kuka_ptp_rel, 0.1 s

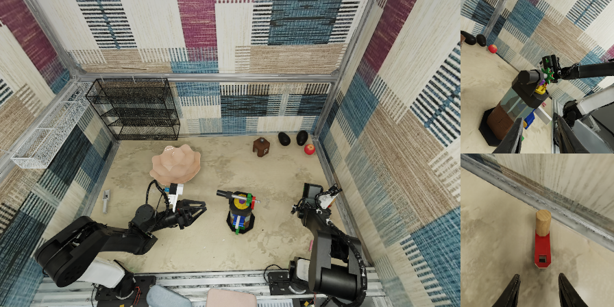R joints -14 73 26 -5 28 34, 263 -454 50, 40 -59 -70, -84 -54 -2, 40. L joints -35 85 13 78 39 -41, 214 27 186, 27 -96 10, -78 -16 61, 35. Camera -132 -73 893, 64 -1 -77, -3 -100 -1

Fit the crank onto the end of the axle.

R: PTP_REL {A1 -0.01, A2 0.06, A3 0.03, A4 -0.06, A5 0.00, A6 -0.10}
R: GRIP(39.8)
L: GRIP(34.6)
